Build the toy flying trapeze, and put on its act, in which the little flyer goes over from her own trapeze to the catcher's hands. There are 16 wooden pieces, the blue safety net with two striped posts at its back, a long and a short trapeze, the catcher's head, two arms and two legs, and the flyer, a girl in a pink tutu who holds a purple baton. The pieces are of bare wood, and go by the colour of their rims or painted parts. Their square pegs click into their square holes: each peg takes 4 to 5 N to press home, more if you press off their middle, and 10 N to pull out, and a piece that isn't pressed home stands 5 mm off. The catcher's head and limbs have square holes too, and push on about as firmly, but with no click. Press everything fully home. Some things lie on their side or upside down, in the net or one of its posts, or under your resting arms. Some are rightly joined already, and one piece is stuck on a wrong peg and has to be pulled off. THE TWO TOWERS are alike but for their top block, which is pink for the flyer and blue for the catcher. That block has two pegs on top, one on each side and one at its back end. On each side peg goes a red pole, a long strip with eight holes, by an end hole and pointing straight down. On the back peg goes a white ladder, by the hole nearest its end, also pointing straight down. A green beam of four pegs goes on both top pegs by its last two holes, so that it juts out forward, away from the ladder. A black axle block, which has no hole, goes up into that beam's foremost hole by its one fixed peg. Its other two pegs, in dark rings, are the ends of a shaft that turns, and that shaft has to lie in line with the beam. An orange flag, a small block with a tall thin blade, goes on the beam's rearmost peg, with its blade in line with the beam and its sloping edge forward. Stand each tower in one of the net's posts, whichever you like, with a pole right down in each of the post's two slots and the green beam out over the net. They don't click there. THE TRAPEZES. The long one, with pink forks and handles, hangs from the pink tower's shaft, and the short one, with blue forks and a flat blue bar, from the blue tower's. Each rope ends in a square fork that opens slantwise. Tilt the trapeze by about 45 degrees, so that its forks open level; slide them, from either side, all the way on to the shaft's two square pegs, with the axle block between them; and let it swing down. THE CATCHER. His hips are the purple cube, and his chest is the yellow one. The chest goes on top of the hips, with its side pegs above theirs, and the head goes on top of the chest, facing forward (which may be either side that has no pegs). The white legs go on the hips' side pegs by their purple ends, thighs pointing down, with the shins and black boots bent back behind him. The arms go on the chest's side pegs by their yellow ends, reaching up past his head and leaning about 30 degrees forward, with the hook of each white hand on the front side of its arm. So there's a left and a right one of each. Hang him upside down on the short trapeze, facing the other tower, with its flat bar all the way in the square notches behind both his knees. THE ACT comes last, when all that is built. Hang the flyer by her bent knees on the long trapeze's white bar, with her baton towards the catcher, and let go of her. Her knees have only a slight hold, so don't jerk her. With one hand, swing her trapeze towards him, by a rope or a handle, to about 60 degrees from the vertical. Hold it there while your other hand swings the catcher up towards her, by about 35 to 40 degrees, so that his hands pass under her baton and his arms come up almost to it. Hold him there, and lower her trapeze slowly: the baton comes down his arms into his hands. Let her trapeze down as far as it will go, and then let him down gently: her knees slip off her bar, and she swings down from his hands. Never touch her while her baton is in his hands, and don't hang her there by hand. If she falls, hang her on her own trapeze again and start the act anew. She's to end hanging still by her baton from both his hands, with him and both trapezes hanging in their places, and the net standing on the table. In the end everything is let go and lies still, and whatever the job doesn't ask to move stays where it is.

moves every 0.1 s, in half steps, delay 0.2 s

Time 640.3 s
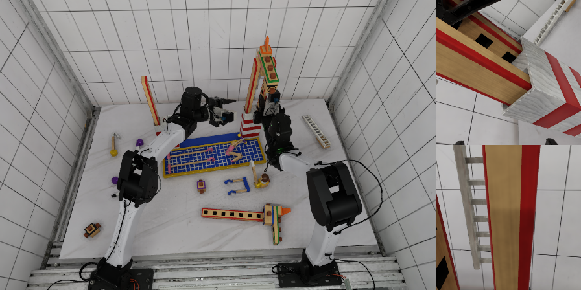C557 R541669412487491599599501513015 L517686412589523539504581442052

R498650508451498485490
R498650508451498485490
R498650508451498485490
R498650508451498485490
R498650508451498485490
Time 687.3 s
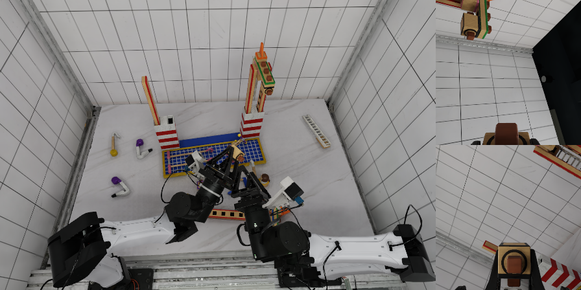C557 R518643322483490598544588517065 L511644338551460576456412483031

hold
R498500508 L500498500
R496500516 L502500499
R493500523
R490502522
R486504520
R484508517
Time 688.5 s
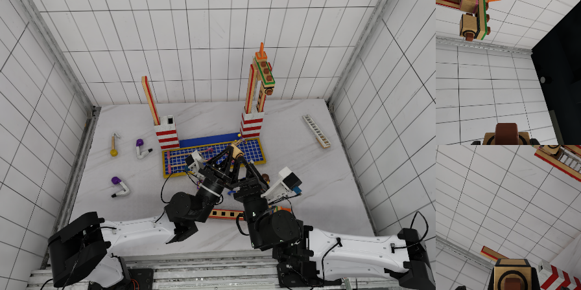C557 R517642328484489598545588517065 L511644338551460576456412483031

R491506501
R493506500
R494506501
R494504501
R494504501
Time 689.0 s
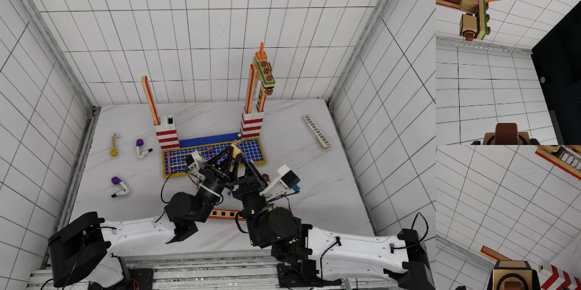C557 R517642329483489598545587517065 L511644338551460576456412483031

R494504501
R496506500
R496506500
R496506500
R496506500
R496506500
R496506500
R496506500
R498504501
hold
R500504500498500504500
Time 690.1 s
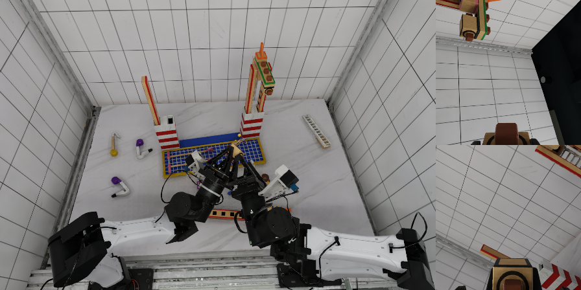C557 R516643329483490598545588517065 L511644338551460576456412483031

R497506499
R497506499
R498504501
R503500501
R504496500502500499500
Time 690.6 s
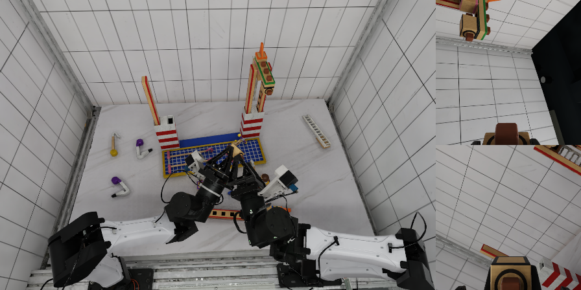C557 R516644329483490598544588517065 L511644338551460576456412483031

R504496500
R504496500
R504496500
R504496500
R504496500
R504496500
R504496500
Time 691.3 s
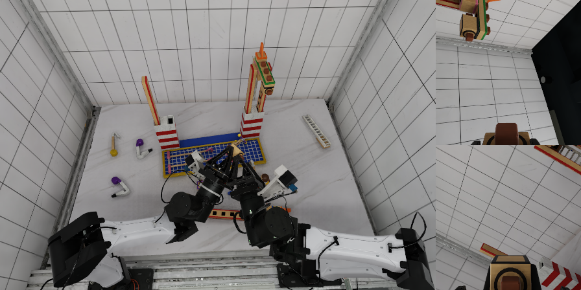C557 R515643329482490598544588517065 L511644338551460576456412483031

R504498500
hold
hold
hold
hold
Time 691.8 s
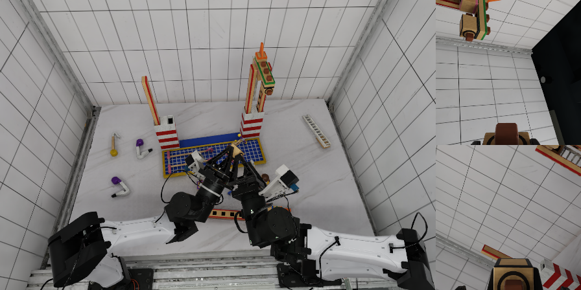C557 R516643330483489598544588517065 L511644338551460576456412483031

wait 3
R500504500
R498504504
R498504508
R497502514
R493502516
R490502518
R487502517
R486500511
R486496511
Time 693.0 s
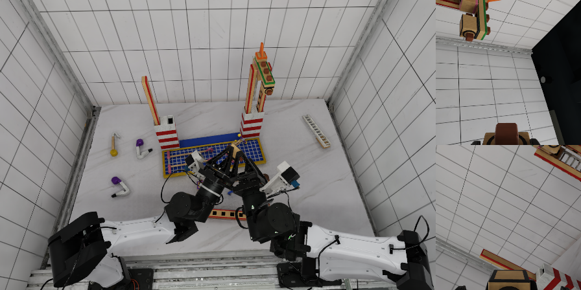C557 R517643333484489598544588517065 L511644338551460576456412483031

R487494513
R489496513
R488498512
R488498512
R489496509
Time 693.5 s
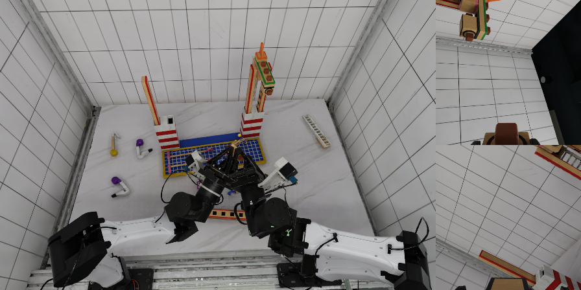C557 R516643335483489598545588517065 L511644338551460576456412483031

R490496506
R489496502
R492496502
R492498502
R494496501
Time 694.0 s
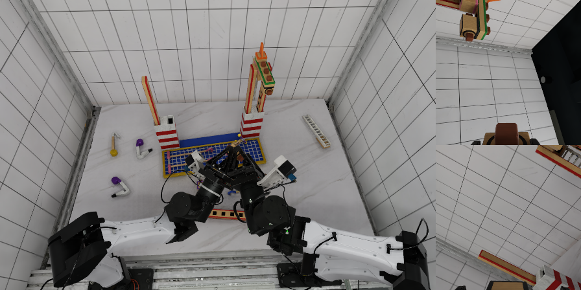C557 R516643336483489598545588518065 L511644338551460576456412483031

R494496501
R494496501
R494496501
R494496501
R494496501
R494498501
R496500500
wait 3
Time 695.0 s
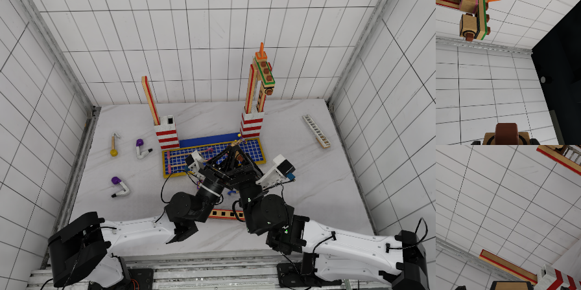C557 R515642336482490598544588517065 L511644338551460576456412483031

hold
R500500500500502500460
R500500500500502500460
R503502501500502500460
R503500501500502500470
R503500501500502500470
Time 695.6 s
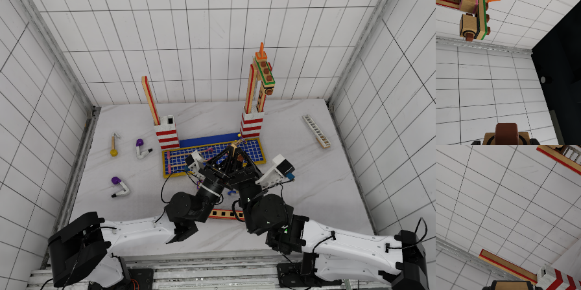C557 R515642336482490598544588517031 L511644338551460576456412483031

R503500501500502500470
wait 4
L500500500500500500523
L500500500500500500523
L500500500500500500521
hold
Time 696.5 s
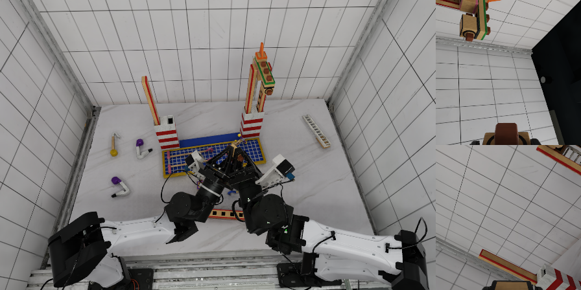C557 R515643336483490598544588516031 L511644338551460576456412483052

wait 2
L494506490
L485512479
L469524458
L455534441
L448522442
L452506452501498495500
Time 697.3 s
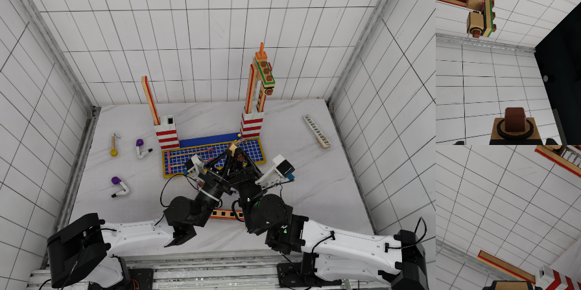C557 R515643336483490598545588516031 L509649333553463576458410485053

L446506451505496501500
L441516445508496509500
L449534447515494524500
L461544458521494534500
L481552472526494543500
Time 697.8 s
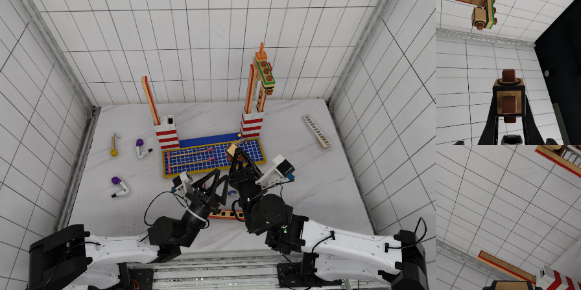C557 R515643336484490598545588517031 L500653321555462574463409481053

L491556477530498545500
L501550478533502546500
L504548479535504546500
L508548483535506546500
L509552485535506546500
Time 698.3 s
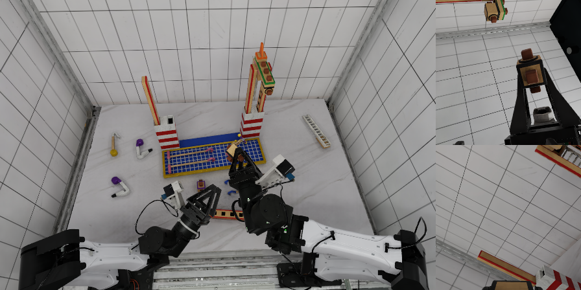C557 R515643336484490598545588517031 L499662318564467570487406468053

L512556485536508548500
L512558485536508548500
L512556488538510547500
L512554488537512545500
L511556487539512544500
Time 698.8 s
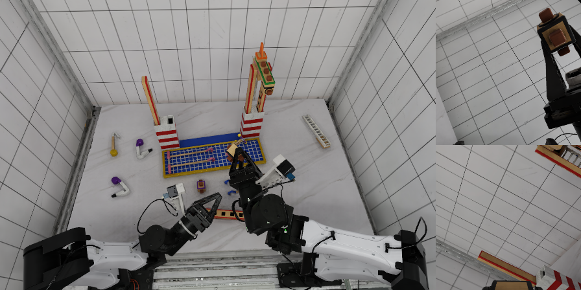C557 R515642336484490598544588517031 L502672316575474561511414450053

L511558484539514544500
L511560484537516545500
L508558486539518544500
L508560486538518543500
L508570486537520545500
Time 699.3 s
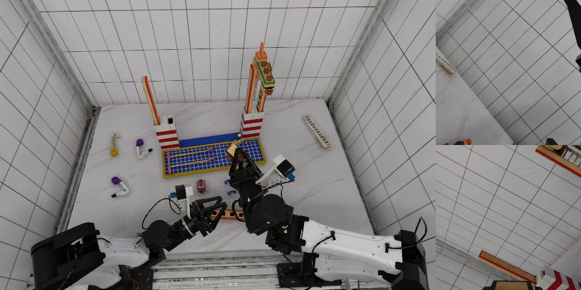C557 R515642336483490598544588517031 L504680316585483550527432432053

L508574486535522546500
L505570485536524544500
L506572487536526544500
L506572487535528542500
L505566490536530539500
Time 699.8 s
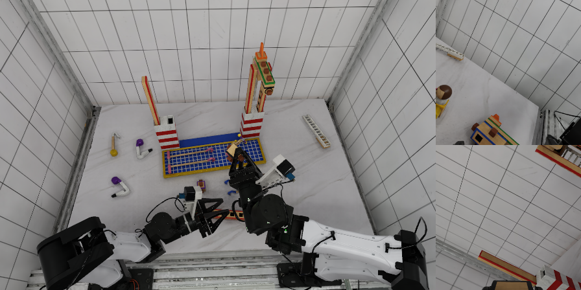C557 R515642336483490598544588517031 L506693315593499536532458415053

L507558493536532536500
L507556496535534535500
L505558497535536535500
L505560501534540536500
L506562506531542535500
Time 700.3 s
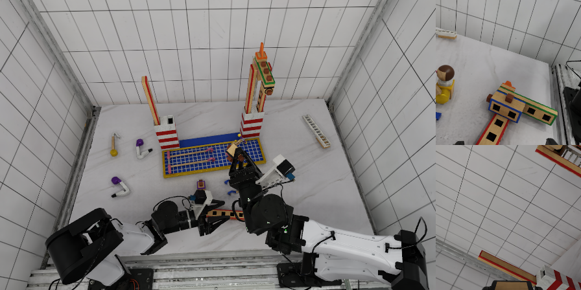C557 R515642336483490598544588517031 L508703317597514520523483404053

L511562514526542538500
L516564518520542540500
L526572515511536545500
L529578508504530545500
L520578497497522542500
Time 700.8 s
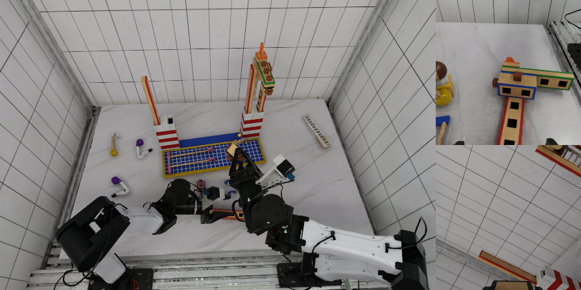C557 R515642336483490598544588517031 L513708324595529505504502400053

L513576487495516534500
L511566477494510525500
L513556478495506519500
L512544485497502514500
L513530494499500510500
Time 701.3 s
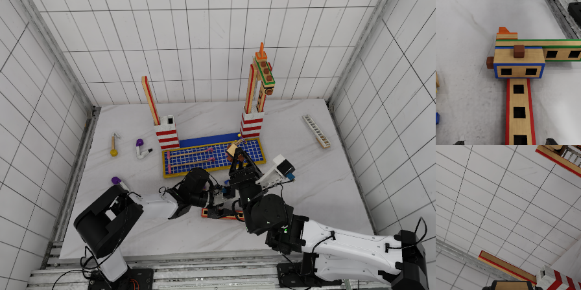C557 R515642336483490598544588517031 L518719324589546495494501400053

L511524498501500509500
L510522496500500507500
L509522495
L508524490
L505520492
